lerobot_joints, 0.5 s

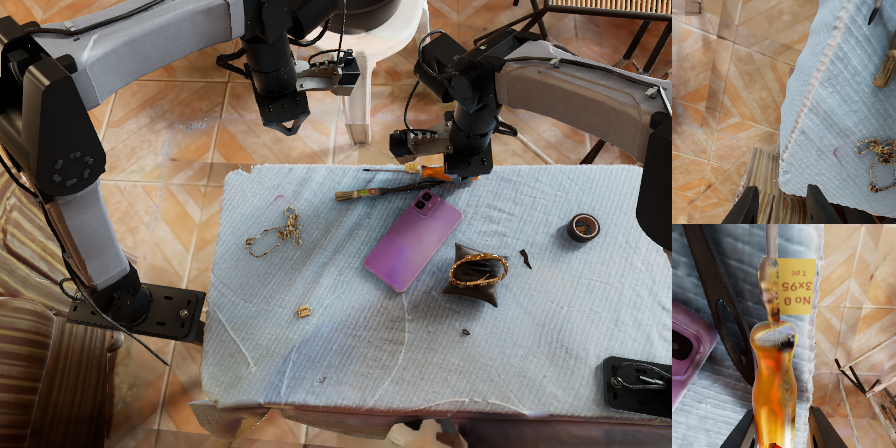R joints 47 131 107 -66 1 -50, 298 -80 18, -2 -1 -100, 99 12 -2, 34. L joints -35 111 96 -75 1 30, 300 193 109, 0 0 -100, -91 -42 0, 33. Camera -86 5 718, 35 13 -93, 16 -98 -8
{"right_j1.pos": 47.1, "right_j2.pos": 131.2, "right_j3.pos": 106.7, "right_j4.pos": -66.0, "right_j5.pos": 0.6, "right_j6.pos": -50.4, "right_grip.pos": 37, "left_j1.pos": -35.1, "left_j2.pos": 110.8, "left_j3.pos": 95.7, "left_j4.pos": -74.7, "left_j5.pos": 0.6, "left_j6.pos": 30.0, "left_grip.pos": 36}

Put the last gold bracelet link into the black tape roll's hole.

{"right_j1.pos": 47.3, "right_j2.pos": 126.2, "right_j3.pos": 112.7, "right_j4.pos": -74.3, "right_j5.pos": 0.5, "right_j6.pos": -50.0, "right_grip.pos": 37, "left_j1.pos": -35.1, "left_j2.pos": 110.8, "left_j3.pos": 95.7, "left_j4.pos": -74.7, "left_j5.pos": 0.6, "left_j6.pos": 30.0, "left_grip.pos": 36}
